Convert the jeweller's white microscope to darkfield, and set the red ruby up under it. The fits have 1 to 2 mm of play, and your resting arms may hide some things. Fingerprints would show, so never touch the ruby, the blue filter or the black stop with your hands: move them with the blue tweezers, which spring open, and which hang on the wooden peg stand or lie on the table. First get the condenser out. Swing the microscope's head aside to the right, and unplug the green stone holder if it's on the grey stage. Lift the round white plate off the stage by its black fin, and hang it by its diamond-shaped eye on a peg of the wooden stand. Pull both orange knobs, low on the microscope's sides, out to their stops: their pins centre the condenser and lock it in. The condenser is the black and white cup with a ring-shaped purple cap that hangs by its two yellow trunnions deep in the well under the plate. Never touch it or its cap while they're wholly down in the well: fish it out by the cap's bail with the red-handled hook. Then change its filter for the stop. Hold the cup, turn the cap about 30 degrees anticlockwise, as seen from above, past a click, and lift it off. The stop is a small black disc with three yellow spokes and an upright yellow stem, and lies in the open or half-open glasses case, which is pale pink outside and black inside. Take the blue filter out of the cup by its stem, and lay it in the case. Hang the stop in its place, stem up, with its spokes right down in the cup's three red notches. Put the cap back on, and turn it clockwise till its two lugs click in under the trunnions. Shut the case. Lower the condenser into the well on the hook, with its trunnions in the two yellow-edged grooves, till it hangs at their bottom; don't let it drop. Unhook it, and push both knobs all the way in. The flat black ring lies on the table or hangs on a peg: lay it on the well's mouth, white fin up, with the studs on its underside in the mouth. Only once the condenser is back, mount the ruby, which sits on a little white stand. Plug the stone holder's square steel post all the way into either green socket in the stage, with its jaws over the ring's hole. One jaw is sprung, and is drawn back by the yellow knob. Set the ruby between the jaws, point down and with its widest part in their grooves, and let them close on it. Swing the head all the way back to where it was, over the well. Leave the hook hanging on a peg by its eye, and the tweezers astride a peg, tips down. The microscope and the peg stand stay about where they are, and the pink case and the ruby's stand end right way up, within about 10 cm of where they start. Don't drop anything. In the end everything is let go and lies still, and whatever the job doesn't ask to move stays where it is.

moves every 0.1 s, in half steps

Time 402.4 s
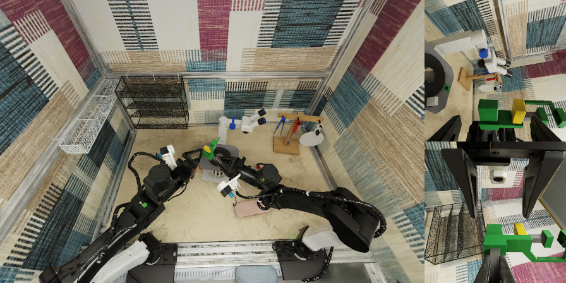C551 R502640346412473539525404490010 L489635346559508581524403492070

hold
L501496502
L504494503503498501500
L505490502505496502500
L504486505505494502500
L501488506505494502500
L496486511505494502500
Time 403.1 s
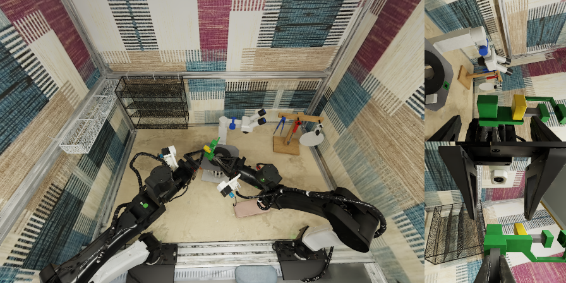C551 R502640346412473539525404490010 L490635346559509580525403492070

L500486513507494501500
L504486518507496501500
L507484523507496501500
L509480522509496500500
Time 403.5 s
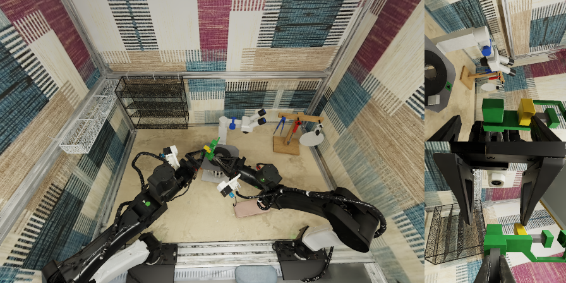C551 R502640346412474539525404490010 L491637347559511580526404494070

L505474520511496499500
L504470518510496497500
R496502497 L505468520510496497500
R496502497 L504468518510496497500
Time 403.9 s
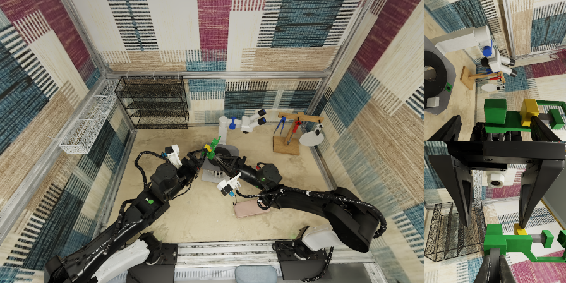C551 R503641348413474541524404490010 L493638349559511580526404494070

R496500495 L503468516510496497500
R495500494 L500466513510496497500
R494500492 L499466512510496497500
R494500492 L499466512510496497500
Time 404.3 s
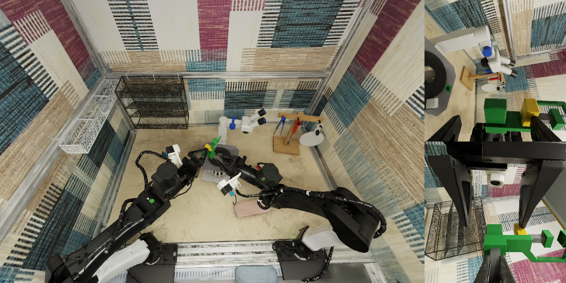C551 R503641348413474542524404490010 L493638349558511580526404494070

R495500494 L499466512510496497500
R494500492 L500466509510496497500
R493500490 L498470505510498497500
R493502490504494498491 L495474504507496496500
